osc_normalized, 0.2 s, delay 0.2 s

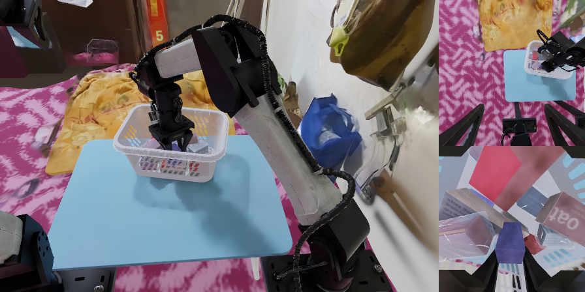R 365 38 67, -12 -5 -99, 53 -85 -3, 36. L 273 266 404, 43 -3 -90, -3 -100 1, 93. Camera -166 -11 576, 73 -10 -67, -9 -99 5

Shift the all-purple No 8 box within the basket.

[-0.001, 0.002, -0.003, -0.004, 0.001, 0.001, 0.34, 0.000, 0.000, 0.000, 0.000, 0.000, 0.000, -0.99]
